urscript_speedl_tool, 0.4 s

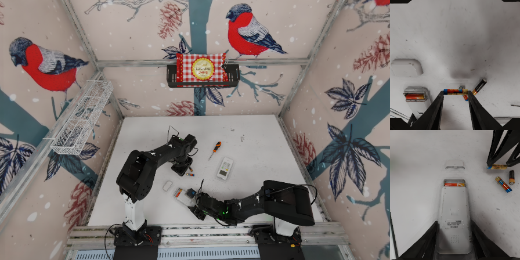R -13 862 255, -64 65 41, 53 -1 85, 56. L -68 833 406, -1 100 -2, 52 2 85, 43. Camera 875, 0 77 64, 100 0 0

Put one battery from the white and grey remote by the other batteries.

speedl(in_tool([0.000, 0.000, 0.000, 0.00, 0.00, 0.00]), a=5) # right
rq_move(146) # right
speedl(in_tool([0.001, 0.002, 0.022, 0.00, 0.00, 0.00]), a=5) # left
rq_move(166) # left
